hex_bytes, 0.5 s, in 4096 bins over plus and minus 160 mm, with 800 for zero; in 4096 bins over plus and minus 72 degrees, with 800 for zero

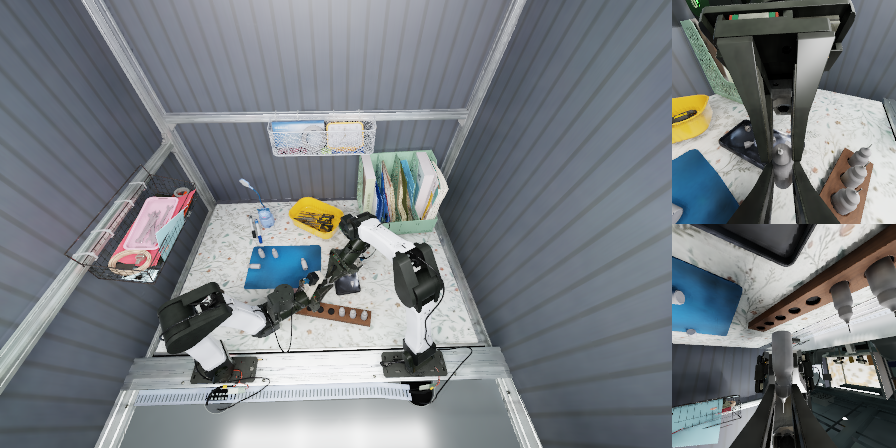R -28 745 371, -59 67 -45, 58 -4 -81, 15. L -37 777 363, 80 19 57, 58 1 -81, 19. Camera 892, -1 77 63, 100 1 0

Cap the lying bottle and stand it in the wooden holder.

83A80784E7FA6D4802E5E7FA80080280B7FE7FED7B
